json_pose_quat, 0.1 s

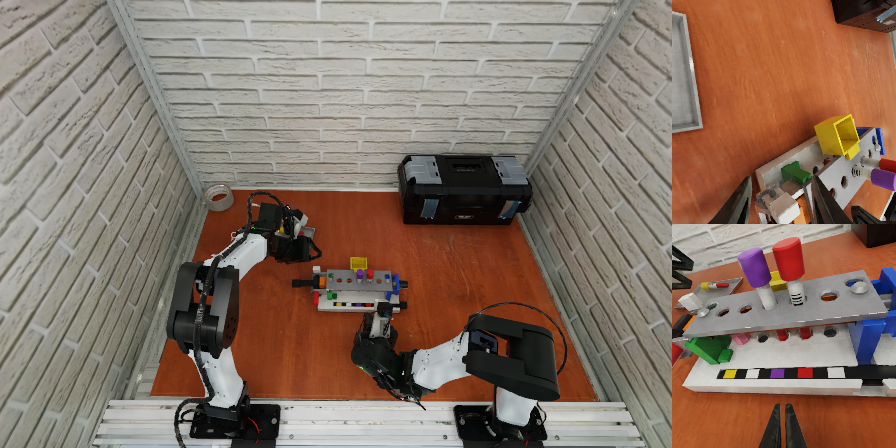R 236 -8 52, 91 18 -38, 9 -97 -24, 3. L 404 144 102, 30 -64 -71, -26 -77 59, 42. Camera -118 80 895, 62 0 -78, 0 -100 1
{"right": {"position": [0.236, -0.008, 0.052], "rotation": [0.126, -0.829, 0.027, -0.544], "gripper": 0.003}, "left": {"position": [0.404, 0.144, 0.102], "rotation": [0.332, 0.922, -0.071, 0.187], "gripper": 0.042}}

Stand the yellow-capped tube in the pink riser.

{"right": {"rotation": [0.126, -0.829, 0.028, -0.544]}, "left": {"position": [0.433, 0.158, 0.118], "rotation": [0.341, 0.922, 0.028, 0.182], "gripper": 0.041}}
